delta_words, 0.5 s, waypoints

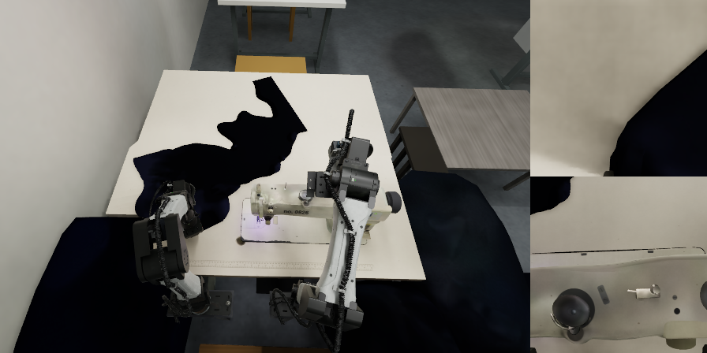R 190 634 359, 2 88 48, 100 1 -5, 94. L -252 938 332, 0 100 -2, -45 2 89, 10. Camera 953, 1 85 52, 100 -2 0

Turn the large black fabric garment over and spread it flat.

L right 2 down 2 away 1 tipaway 1 close 10
